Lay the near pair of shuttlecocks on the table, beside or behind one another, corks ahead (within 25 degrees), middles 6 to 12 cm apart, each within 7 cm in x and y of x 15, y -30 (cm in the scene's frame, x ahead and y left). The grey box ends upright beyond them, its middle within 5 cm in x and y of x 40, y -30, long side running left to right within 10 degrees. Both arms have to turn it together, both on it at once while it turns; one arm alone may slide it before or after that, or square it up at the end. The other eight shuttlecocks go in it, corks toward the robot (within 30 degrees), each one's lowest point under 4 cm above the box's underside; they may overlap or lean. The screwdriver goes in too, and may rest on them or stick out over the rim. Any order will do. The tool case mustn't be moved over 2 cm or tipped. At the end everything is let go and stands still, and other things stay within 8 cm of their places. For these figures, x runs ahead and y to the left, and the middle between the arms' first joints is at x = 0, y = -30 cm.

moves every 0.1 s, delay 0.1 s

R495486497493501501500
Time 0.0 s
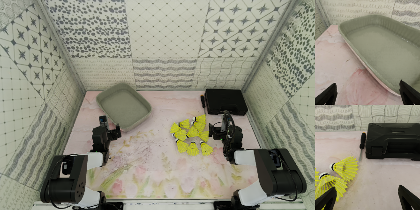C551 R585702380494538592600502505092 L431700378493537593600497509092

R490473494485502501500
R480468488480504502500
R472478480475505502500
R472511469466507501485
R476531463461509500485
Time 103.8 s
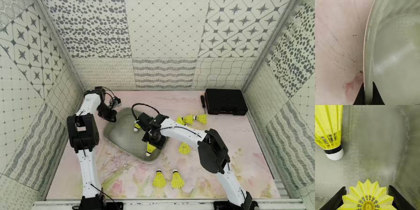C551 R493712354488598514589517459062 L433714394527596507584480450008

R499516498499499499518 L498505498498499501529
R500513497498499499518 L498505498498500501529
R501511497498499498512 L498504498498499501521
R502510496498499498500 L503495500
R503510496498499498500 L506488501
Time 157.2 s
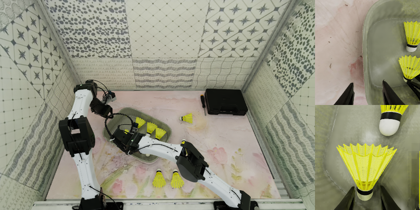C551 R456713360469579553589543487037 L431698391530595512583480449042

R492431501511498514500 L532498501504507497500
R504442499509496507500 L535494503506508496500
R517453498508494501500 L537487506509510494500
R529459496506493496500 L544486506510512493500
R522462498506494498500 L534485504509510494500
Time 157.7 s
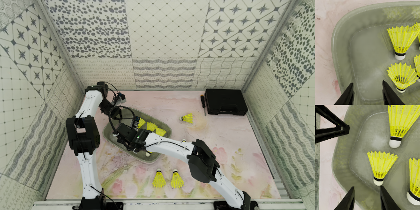C551 R459697359462573557587549495037 L445702392535593509576477439042

R526465501506494498500 L534484503510511494500
R535476501505493495500 L533483504511511494500
R544484500504492493500 L538483504512513493500
R532482501503492496500 L532484504511511494500
R530479501504491497500 L534484504511512493500
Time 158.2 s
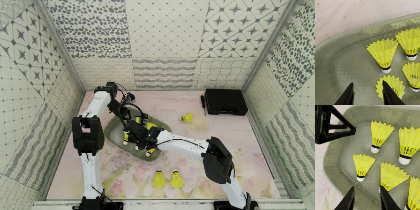C551 R474693360466575557592540502037 L459701392542590510565478428042

R530479499504489496500 L534484504512512493500
R538484497504488493500 L536483505513513492500
R530482499504490495500 L531484503512511493500
R530482500504490495500 L532483504512512493505
R532485498504488494500 L533483504513512493505
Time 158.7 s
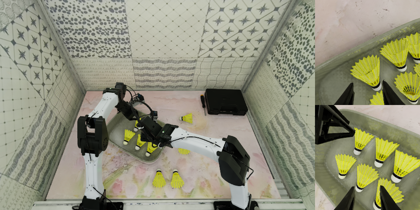C551 R488691361468577555594531511037 L471702392548587510554480418044

R540488497503487491500 L537482505514513492500
R531487498503489494500 L532484504512511493500
R531485498503488493500 L532483504513511493500
R534489495502487492500 L533484505513512492500
R541492494502486489500 L537485505514513492500
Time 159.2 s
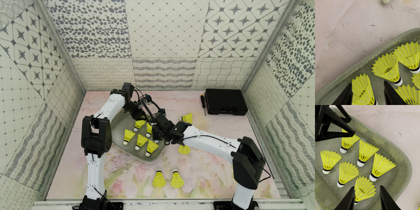C551 R502690361471579553595520522037 L482701393554583512542486410046

R534491495501488491500 L532485504512511493500
R533491495501487491500 L534487504513511493500
R535493494501486491500 L536489504513511492500
R543495493501485489500 L540490505514512492500
R534494494501488491500 L534490504511511493500
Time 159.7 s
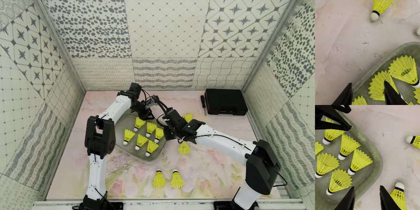C551 R518689362476583551594507533037 L495699394561578515529495405046

R532492494501487491500 L537492505512511493500
R534494494500486490500 L539495507512511493500
R541497493499485489500 L543497509513511492500
R535495493500488491500 L539498508511510493500
R528495492500488492500 L535498509510508494500
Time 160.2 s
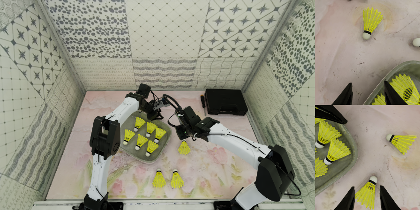C551 R534688363482585549590494543037 L508699393566573514517504402046

R522496491500488493500 L529498510510507494500
R520497492499489494500 L526498511510506494500
R520497493499491495500 L524499509508505495500
R515496493499492497500 L521499508507505495500
R511496492499493498500 L519498508507504495500
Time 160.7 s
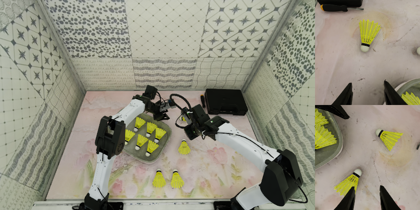C551 R543688363485587547585487551037 L516700395569570515512510401046

R509496492500494498500 L517497507506504496500
R508496493500494499500 L516497507506504496500
R508496493500495499500 L516498506506504496500
R509496494500495499500 L515498505505504496500
R506496494500496500500 L513498505505503496500
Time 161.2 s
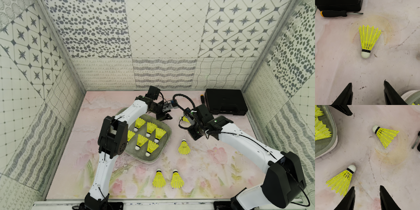C551 R547688363487588546582484555037 L520701395571569516510513401046

R503496493499496501500 L511497505504503497500
R500495493499497501500 L509497505504503497500
R499495493500497502500 L508497504504502497500
R499495494 L507498503503502497500
R498494495500498502500 L507498503503502497500
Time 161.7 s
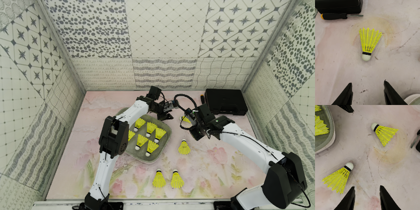C551 R548688363487588545581483556037 L521701396571568517510514401046

R498494495 L506498502502502498500
R498495495 L506498502502502498500
R498494495 L506498502502502498500
R498494496 L506499502502502498500
R498494496 L506498502502502498500
R498494496 L506498502502502498500
R498494496 L505498502502502498500
R498494496 L505498502502502498500
R498494496 L505498502502502498500
R498495497 L504498502502502498500
R499497498 L505498502502502498500
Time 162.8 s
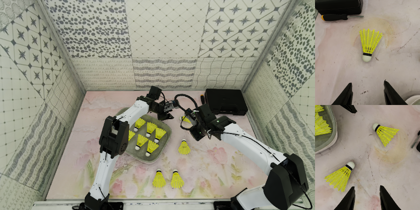C551 R548687362485588545581484557037 L521701396571568517509515401046

L505498502502502498500
L504498502502502498500
L504498502502502498500
L504498502502502498500
L504498502502501498500
L504498502502501498500
L504498502502501498500
L504498502502501498500
L504498502
L504499501
L503500500
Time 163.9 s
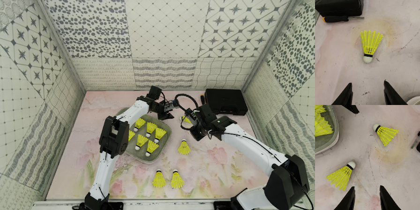C551 R547687361485588545581485557037 L522700397572567517509516402046

L502500500
hold
hold
L511512502500503499496
L521523505500504499500
L522525505500505499500
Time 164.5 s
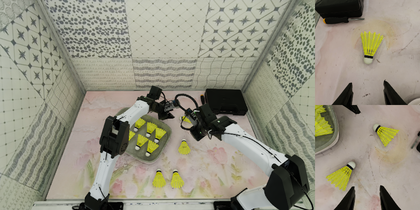C551 R547687361485588545581485557037 L524702398573566517507516402043

L525529504500505499500
L527526505500506498500
L521513507502504498500
L519512506502503498500
L518512502
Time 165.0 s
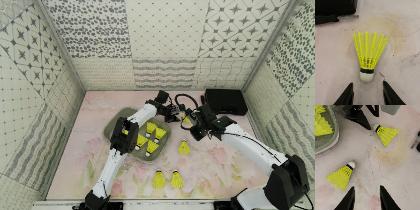C551 R547687361485588545581485557037 L534714399574566511502515401043

L518510505
L517511504
L513510503
L510508503
L505504504
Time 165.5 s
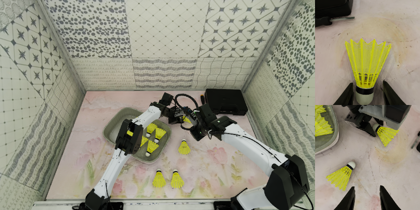C551 R547687361485588545581485557037 L540719399575565510499516401043

L502501504
L500501504500498500474
L500501503500498501474
L500501503500499501486
L500501503500499501491
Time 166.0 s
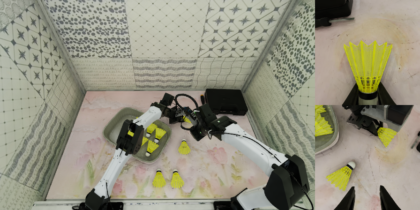C551 R547687361485588545581485557037 L541718400576565510499517401027

L499502503500499501491
L498503501499499501492
L488492499
L477481498
L465466497
L457448497
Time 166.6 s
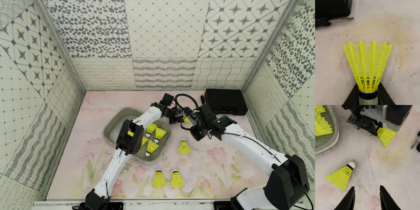C551 R547687361485588545581485557037 L538719398575566509499514401026

L451434501
L450426501503499499490
L465443497
L480465493
L491485492
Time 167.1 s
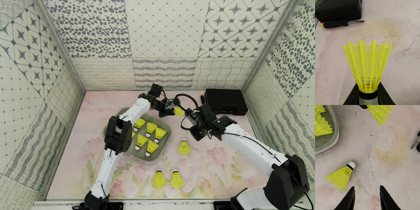C551 R547687361485588545581485557037 L523699401575564514502518402026

L496496490497502501490
L496495492
L497493494
L497493495
L497493496
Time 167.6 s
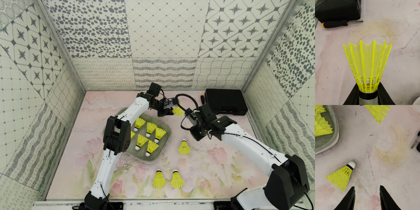C551 R547687361485588545581485557037 L523700399575566511501516401026

L498492497
L498492496
L498492497
L498492497
L498492497
L498492497
L498492497
L498492497
L498492497
L498492499
L499492499
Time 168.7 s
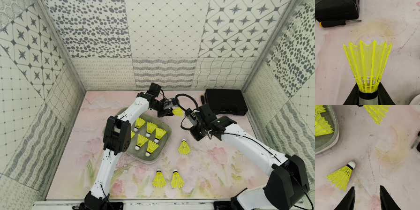C551 R547687361485588545581485557037 L522700399575566510500515401026

L499491500
L499491500
L499491500
L499491501
L499491501
L499491501
R514501497 L484491497501496499490
R528501494 L470491493499493500490
R537499493 L462490491499491500490
R538496495 L457483499501488499490
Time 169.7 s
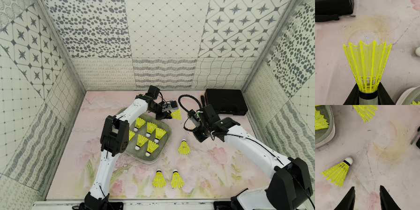C551 R555688360486588545582485556037 L517702393573568508502509400026

R535497494 L454484503501486499490
R535500492500497500500 L454488500499485500490
R523501493499496500500 L468492502500488501490
R522500493499496501500 L468494500499487501490
R525500493499496501500 L464496500499485502490
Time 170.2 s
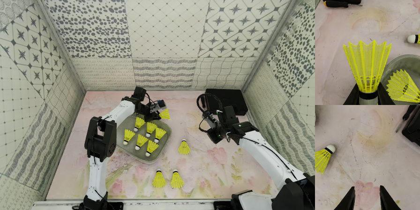C551 R568687358486588546582484555037 L502698391572568516516507401026

R534501491499497501500 L455498496497483502490
R524501492500497500500 L462495502499485502490
R522501492500495501500 L462494503500484502490
R525501492499495501500 L461496501499483502490
R533501491499496501500 L456499496497482502490
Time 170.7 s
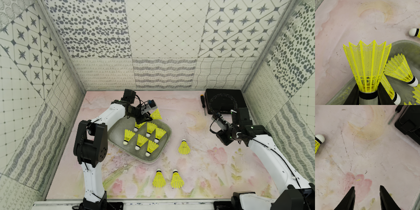C551 R582687355486587546583485554037 L489698387568569523531501405026

R522501493499496501500 L451497497497480501490
R505501495499494501500 L449496498498479501490
R495501497499494502500 L452497497498480501490
R494501498499496502500 L453498497498480501490
R496500499500497502500 L452499497498480500490
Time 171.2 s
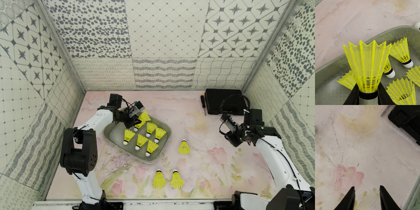C551 R588687354486588546582484555037 L471696383563571533551495414026

R496500499 L451500495497480500490
R497500499 L450501495498480500490
R496501499 L450502495498481499490
R497501499 L450504495498481499490
R497501500 L464503498499486499490
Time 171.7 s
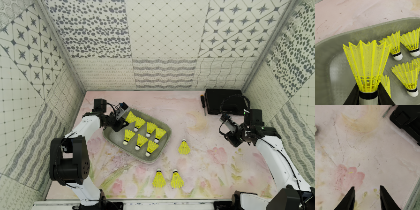C551 R588687354485588546581485556037 L452697379555571544569490428026

R497500500 L478514507499487499490
R497499500 L488525516500486498490
R497499500 L491529518500487498490
R497500500 L498536523499488499490
R497500500 L505535526499490500490
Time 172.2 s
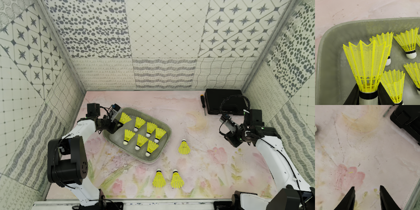C551 R588687354485588546581485556037 L447703382552570550578486438026

R497500500 L510532526500491501490
R497500500 L507524519500493501490
R497500500 L503520517501493502490
R497500500 L500519516501494502490
L501521515500495502490
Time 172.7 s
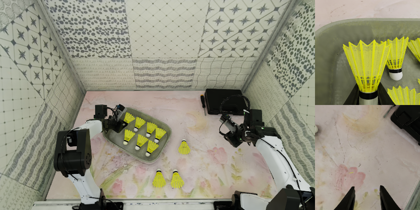C551 R587687354484587546581485557037 L452710388551569552580485442026

L502521513499496502490
L500516511500496502490
L499511512501496503490
L499509513502496503490
L499511514502496503490
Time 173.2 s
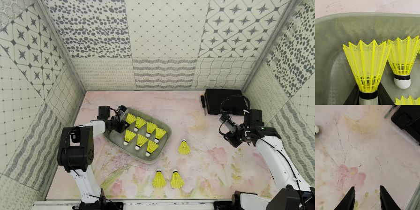C551 R587687354483587546581486557037 L454715390550570551580484442026

L499511513501496502490
L498510512501496502490
L498509512501497502490
L497507511502497503514
L497507510501497503513
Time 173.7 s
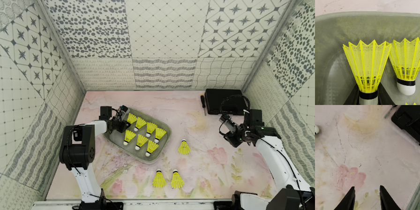C551 R587687354483587546581486557037 L455717391550569551580484442028

L497506508501497503509
L496506508501497503500
L496507507501497502500
L496507508501497502500
L496507507501497502500
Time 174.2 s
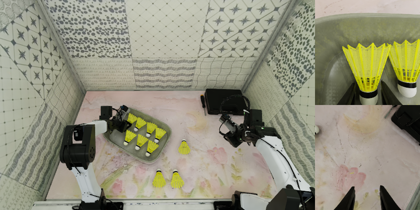C551 R587687354483587546581486557037 L455716392550569552580485442037

L496507507500497502500
L496507506500497502500
L496507506500497502500
L496507506500497502500
L496508506500497502500
L496507506500497502500
L496506506500497502500
L496504506500497502500
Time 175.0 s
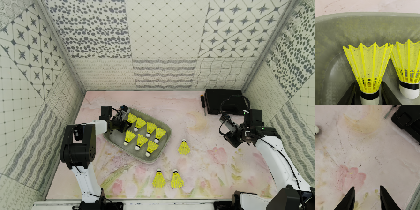C551 R587687354483587546581486557037 L455717392550569552581485443037

L497504506501497502500
L497504505501497502500
L497505504500498502500
L497505504
L497505503
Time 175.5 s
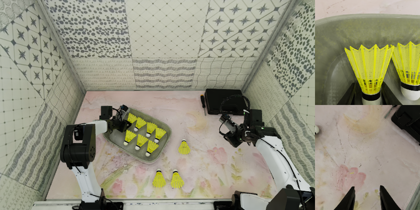C551 R587687354483587546581486557037 L454717393549569553581486443037

L497505503
L498506503
L497506503
L497505503
L497505503
L497506503
L497506502
L497506502
L497506502
L497506502
L497506502
L498505502
L498488501
L497471499
L497461498
L498449495502500502500
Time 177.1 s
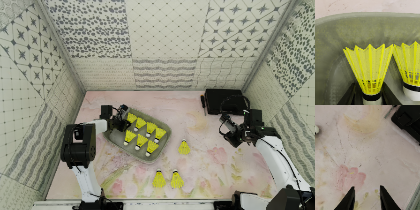C551 R587687354483587546581486557037 L454715393548571551582485444037

L498442494503501504500
L498442491502502505500
L499457491500503505500
L512470483499504507500
L524479476498506509500
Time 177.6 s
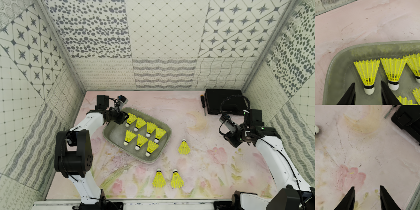C551 R587687354483587546581486557037 L454696394545571554582491443037

L533479471499507511500
L523479479501505509500
L521483482502504510500
L523489482502504511500
L529492480502505513500
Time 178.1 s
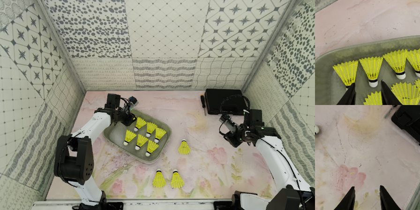C551 R587687354483587546581486557037 L467694386542577548577499436037

L526490482503505511500
L524489483503505511505
L523488484503504512505
L528488483503505513500
L524489486503505511500
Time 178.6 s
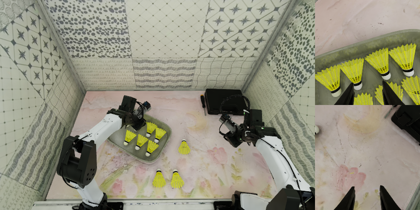C551 R587687354483587546581486557037 L482693378536582544568510427041

L523493485502505511500
L522497484501504513500
L527500482500505514500
L523502485499504512500
L521505484498504512500
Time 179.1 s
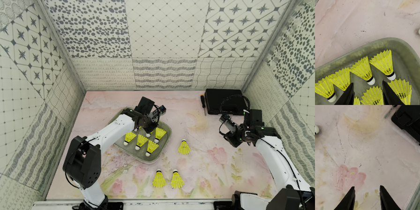C551 R587687354483587546581486557037 L497691371531585543556520420041

L521505484498504514500
L526503482498505515500
L522502483498505512500
L520504482498505512500
L519504482497504513500
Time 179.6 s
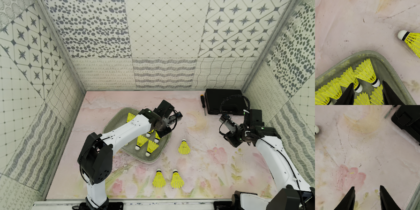C551 R587687354483587546581486557037 L510692365524589539544526414041

L525504482498505514500
L520504483498504512500
L519506480497504512500
L518505481497504513500
L523504482497504513500
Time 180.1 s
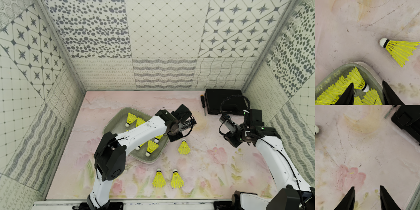C551 R587687354483587546581486557037 L523692360517592536533529410041

L518506483497504512500
L511511484497503511500
L503513488497501511500
L502512493498500510500
L503511494498500508500
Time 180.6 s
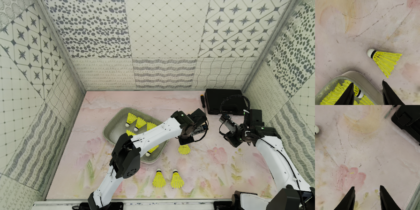C551 R587687354483587546581486557037 L534695356511594533525530408041

L502510493498501507500
L499508494498501506500
L499507495499500506500
L500506496499500506500
L500507495499500506500
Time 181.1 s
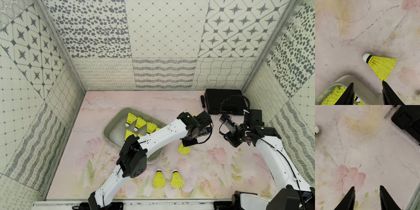C551 R587687354483587546581486557037 L537697354509594532522529407041

L500508494499500506500
L496507495501522513500
L494505497502544519500
L492503498504562525500
L493502498504572527500
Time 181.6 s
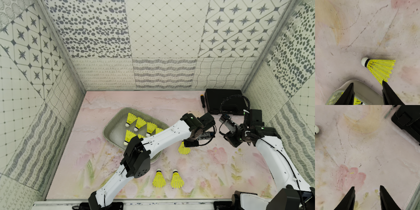C551 R587687354483587546581486557037 L539698354508595531490532406041

L493502499505577529500
L493503498505580529500
L493503498505581530500
L493503498504581530500
L493502498503559523500
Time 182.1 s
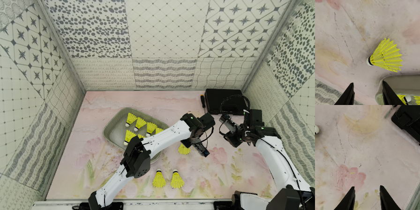C551 R587687354483587546581486557037 L539698354507595530412520457041

L494502498501537515500
L494502498500520509500
L494502498500510506500
L494502498499506505500
L494502498499503504500
